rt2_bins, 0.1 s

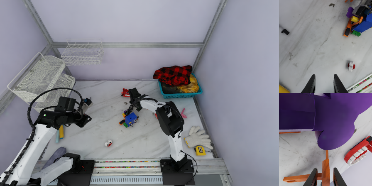R 421 -47 58, 45 15 -88, 58 70 42, 27. L 226 233 221, 43 -25 -87, -50 -86 0, 29. Camera -105 -70 883, 62 -1 -79, -1 -100 1

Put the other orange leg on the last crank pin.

0 128 128 128 128 128 128 182 128 128 128 128 128 128 173
